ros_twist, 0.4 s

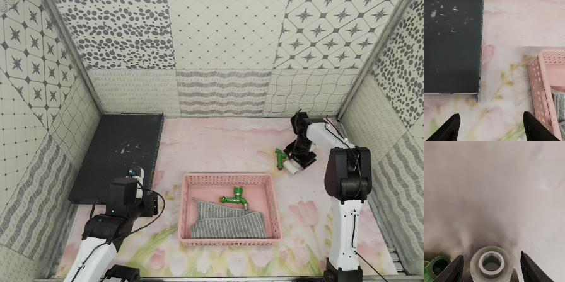R 462 -303 25, 6 -12 -99, -82 -57 2, 63. L 249 274 147, 68 -7 -73, -1 -100 8, 70. Camera -117 65 886, 63 -1 -78, -1 -100 1

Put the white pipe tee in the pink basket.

right_twist: {linear: {x: -0.001, y: 0.000, z: -0.001}, angular: {x: 0.00, y: 0.00, z: 0.00}}
right_gripper: {position: 0.064}
left_twist: {linear: {x: 0.000, y: 0.000, z: 0.000}, angular: {x: 0.00, y: 0.00, z: 0.00}}
left_gripper: {position: 0.071}
